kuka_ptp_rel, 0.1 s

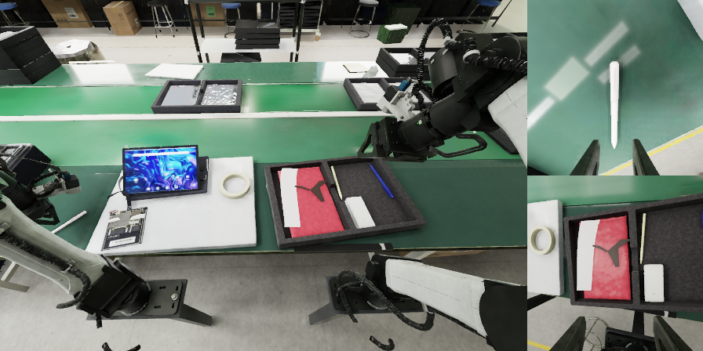R joints -8 66 78 -82 -16 -5, 226 -262 263, 37 24 -90, 6 -97 -23, 59. L joints 56 111 78 -57 0 98, 199 575 55, 1 1 -100, -66 -75 -1, 28. Camera -85 -16 588, 62 -1 -78, -2 -100 0

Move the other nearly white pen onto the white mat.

R: GRIP(60.4)
L: PTP_REL {A1 0.04, A2 0.56, A3 -0.68, A4 1.29, A5 0.00, A6 0.04}
L: GRIP(28.4)
